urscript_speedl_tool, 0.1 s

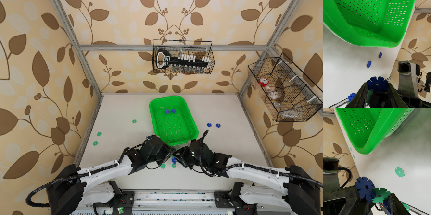R 72 757 293, -71 61 35, 51 79 -35, 31. L 54 745 313, 71 59 38, 49 -81 33, 31. Camera 882, 0 77 64, 100 0 0

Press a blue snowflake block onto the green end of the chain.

speedl(in_tool([-0.004, 0.002, -0.002, 0.00, 0.00, 0.00]), a=5) # right
rq_move(200) # right
speedl(in_tool([0.000, 0.000, 0.000, 0.01, -0.02, 0.03]), a=5) # left
rq_move(201) # left
